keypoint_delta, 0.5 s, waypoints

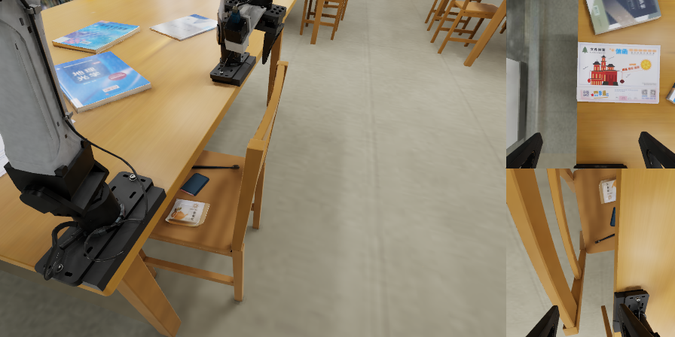R 4 220 543, -7 100 4, -94 -8 34, 57. L -508 80 262, -44 89 13, 26 -1 97, 95. Camera 391, 3 72 69, 100 -3 0

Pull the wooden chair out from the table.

R567543471498499526501498504
